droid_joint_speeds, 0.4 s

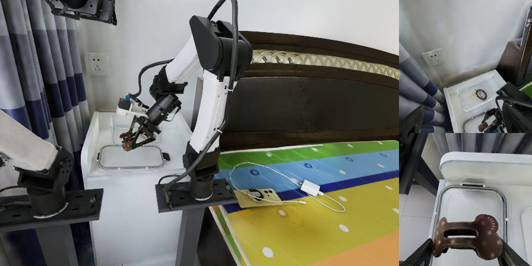R joints 17 85 45 -43 -42 -76, 201 -1 85, -11 66 -74, 99 12 -3, 72. L joints -21 55 86 -57 -1 0, 248 89 422, 85 -31 -43, -34 -94 0, 92. Camera -413 -2 431, 84 -31 -44, -28 -95 14

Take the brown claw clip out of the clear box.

[0.65, 0.32, 0.57, -0.63, 1.16, 0.59, 0.27, 0.00, 0.00, 0.00, 0.00, 0.00, 0.00, 0.00]
